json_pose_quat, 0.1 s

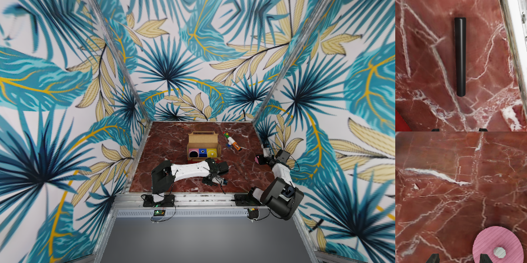R 279 -429 113, 71 5 -71, 7 -100 0, 32. L 115 -25 96, 7 -2 -100, -94 35 -7, 30. Camera -105 62 890, 63 -2 -78, -1 -100 2
{"right": {"position": [0.279, -0.429, 0.113], "rotation": [0.013, -0.923, -0.030, -0.384], "gripper": 0.032}, "left": {"position": [0.115, -0.025, 0.096], "rotation": [0.020, -0.571, 0.820, -0.029], "gripper": 0.030}}

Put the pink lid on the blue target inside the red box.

{"right": {"position": [0.262, -0.450, 0.106], "rotation": [-0.022, -0.905, 0.029, -0.423], "gripper": 0.037}, "left": {"position": [0.114, -0.025, 0.096], "rotation": [0.020, -0.570, 0.821, -0.029]}}
